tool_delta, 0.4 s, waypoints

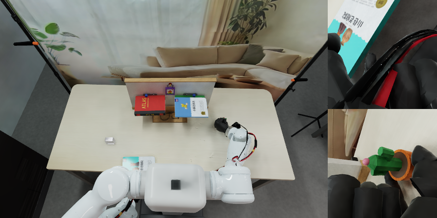R 391 1247 663, 39 68 63, 85 0 -53, 38, tips -11 -128 196, -10 -175 193, -20 -127 109, -5 -129 101, 11 -124 92. L -193 1239 244, 19 16 97, -1 99 -16, 43, tips -32 109 192, -32 161 188, -34 122 110, -15 126 104, -3 128 97. Camera 1277, -2 85 52, 100 2 0

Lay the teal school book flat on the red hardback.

R500500500500500500491t499500500i500500500 L500532498497500499499t500500500i500500500l500500500
